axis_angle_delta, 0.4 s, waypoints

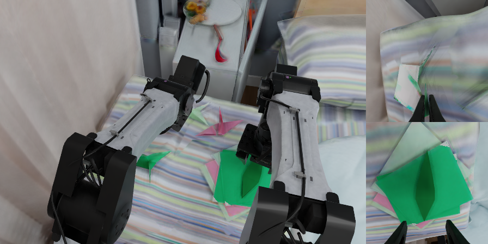R 430 -165 80, 0 0 -100, -26 -96 0, 53. L 564 83 33, 46 35 -82, -20 -85 -48, 8. Camera 103 -55 701, 55 9 -83, 17 -99 0

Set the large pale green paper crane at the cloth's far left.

right position: 0.0 0.0 0.0; rotation: -0.41 0.63 -0.66 0.4; gripper: 5.4
left position: -0.3 1.4 0.4; rotation: 0.52 -0.21 0.83 4.4; gripper: 2.1
